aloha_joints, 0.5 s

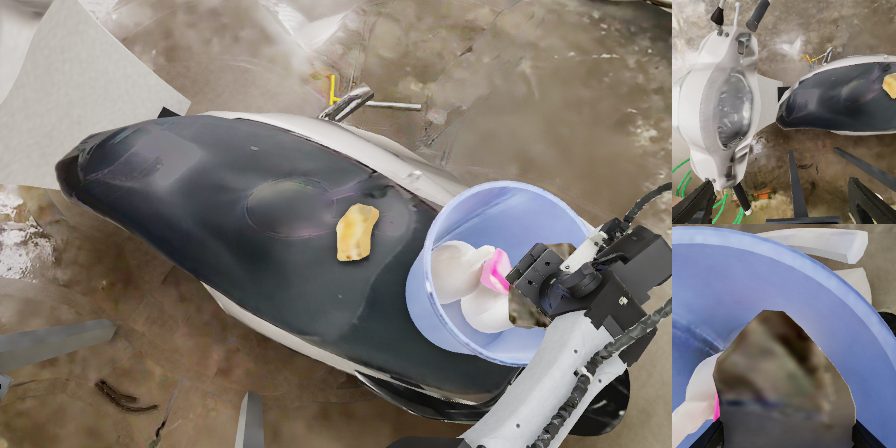R joints -24 133 116 -58 4 -9, 463 -450 1069, 20 -17 -97, -28 -95 11, 76. L joints 12 77 99 -84 6 12, 275 271 1321, 48 -1 -87, -3 -100 -1, 93. Camera 280 -104 1853, 16 -6 -99, 44 -89 13
[0.213, 1.338, 1.727, -1.465, 0.110, 0.216, 1.00, -0.418, 2.327, 2.017, -1.011, 0.076, -0.160, 0.82]

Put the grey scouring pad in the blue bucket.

[0.213, 1.338, 1.727, -1.465, 0.110, 0.216, 1.00, -0.416, 2.365, 2.021, -1.014, 0.081, -0.159, 0.38]
